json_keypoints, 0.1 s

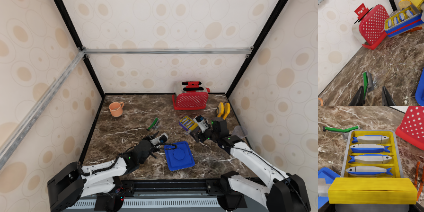R 287 -162 153, 59 51 -62, 65 -76 -1, 76. L 246 62 178, 82 -51 -25, -55 -61 -57, 27. Camera -121 66 879, 64 -1 -77, -1 -100 0
{"right": {"points": [216.2, -223.3, 227.6, 256.3, -125.4, 153.5, 318.4, -198.4, 152.6]}, "left": {"points": [147.6, 123.0, 208.1, 233.5, 47.5, 165.1, 259.3, 76.3, 191.6]}}

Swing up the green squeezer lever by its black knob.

{"right": {"points": [185.9, -284.7, 200.3, 236.4, -194.8, 125.6, 285.1, -264.6, 123.1]}, "left": {"points": [169.3, 142.7, 200.2, 243.7, 70.8, 133.7, 277.6, 108.7, 152.7]}}
